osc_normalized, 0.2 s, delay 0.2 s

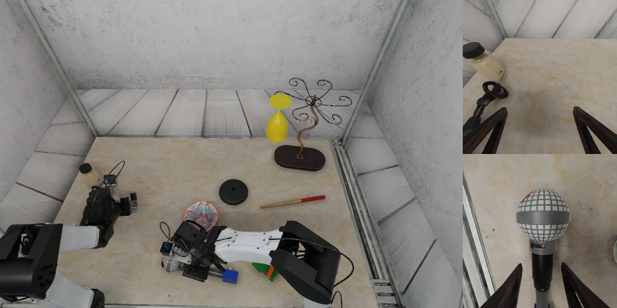R 151 49 41, 6 35 -93, 98 -18 0, 58. L 382 336 76, 85 14 -50, 13 -99 -5, 96. Camera -131 -80 895, 66 2 -75, 2 -100 -1

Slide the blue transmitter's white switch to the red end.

[0.003, 0.010, -0.035, 0.000, 0.000, 0.000, -0.20, 0.000, 0.000, 0.000, 0.000, 0.000, 0.000, -0.99]
